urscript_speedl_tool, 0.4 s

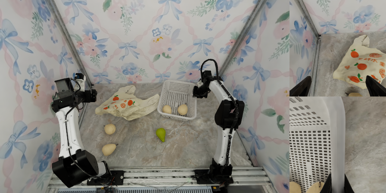R 380 767 634, -13 95 29, 94 21 -25, 14. L -333 556 489, 1 60 80, 100 2 -2, 91. Camera 865, -1 77 64, 100 1 0

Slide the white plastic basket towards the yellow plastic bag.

speedl(in_tool([0.004, 0.000, 0.000, 0.00, 0.02, 0.01]), a=5) # right
rq_move(255) # right
speedl(in_tool([0.000, 0.000, 0.000, 0.00, 0.00, 0.00]), a=5) # left
rq_move(0) # left
